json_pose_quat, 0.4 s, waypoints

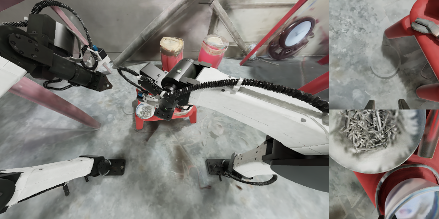R 230 12 186, 19 16 -97, 93 -34 13, 6. L 324 258 257, 42 -18 -89, -38 -93 0, 23. Camera 41 5 564, 47 0 -88, 0 -100 -1
{"right": {"position": [0.230, 0.012, 0.186], "rotation": [0.008, -0.809, -0.575, -0.125], "gripper": 0.006}, "left": {"position": [0.324, 0.258, 0.257], "rotation": [0.047, 0.954, -0.187, 0.231], "gripper": 0.023}}

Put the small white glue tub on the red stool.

{"right": {"position": [0.231, 0.014, 0.177], "rotation": [0.011, -0.810, -0.571, -0.137], "gripper": 0.000}}
